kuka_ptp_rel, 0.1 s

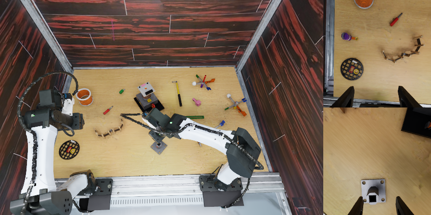R joints 55 93 67 -40 3 9, 225 -2 112, 26 29 -92, 72 -70 -2, 43. L joints 11 65 71 -75 2 6, 232 343 229, 37 3 -93, 7 -100 -1, 64. Camera -108 -8 936, 50 -3 -86, -3 -100 1

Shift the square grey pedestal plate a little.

R: PTP_REL {A1 0.41, A2 0.02, A3 -0.56, A4 0.05, A5 0.18, A6 0.14}
R: GRIP(44.1)
L: GRIP(64.7)
